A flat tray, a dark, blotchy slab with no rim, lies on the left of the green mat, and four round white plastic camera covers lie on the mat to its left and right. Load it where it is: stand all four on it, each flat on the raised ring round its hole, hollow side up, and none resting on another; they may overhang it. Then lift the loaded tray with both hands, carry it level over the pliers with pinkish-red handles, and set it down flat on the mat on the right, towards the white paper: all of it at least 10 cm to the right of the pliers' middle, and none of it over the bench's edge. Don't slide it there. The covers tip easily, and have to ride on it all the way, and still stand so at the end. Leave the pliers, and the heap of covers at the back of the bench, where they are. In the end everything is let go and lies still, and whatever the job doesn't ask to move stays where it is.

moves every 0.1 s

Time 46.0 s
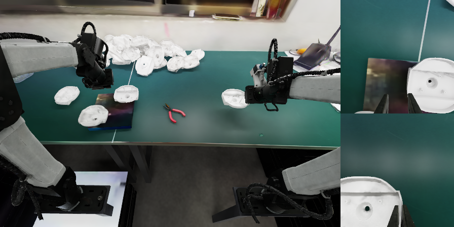C552 R584620370496578563600502503005 L430617377491589545598501517025

R464496486499502500495 L478480493497484494500
R474497487 L482481495498487495500
R477498487499503499495 L482484495498486495500
R476498487499503499495 L482489493496486495500
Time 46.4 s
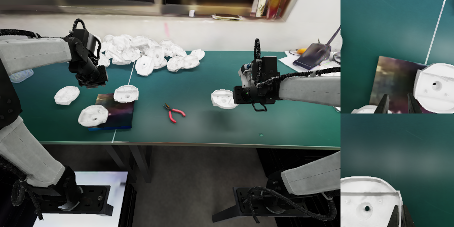C552 R572620369494578563600502507005 L425615377490590543596497529025

R467497486 L478490493495484495500
R476496488 L482491494496487496500
R479495489500503499495 L482495493495486496500
R478493491500504499495 L482497492494486495500
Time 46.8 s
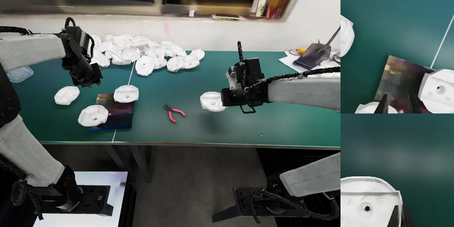C552 R560620366492579561599502511005 L420614377488591539592495540025

R470492492500503499495 L479496493494484494500
R475491495 L482495494495487495500
R477491498501503499495 L483495493495486495500
R476494499501503499495 L483495492494486495500
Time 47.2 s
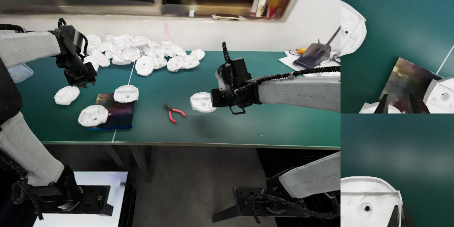C552 R549619365489578561599502514005 L414614376487593535586493551025

R468495497 L480496492493484495500
R476495497500502499495 L483496492494487496500
R477494499500503499495 L483496491494486495500
R476494499500503498495 L483496490494485495500
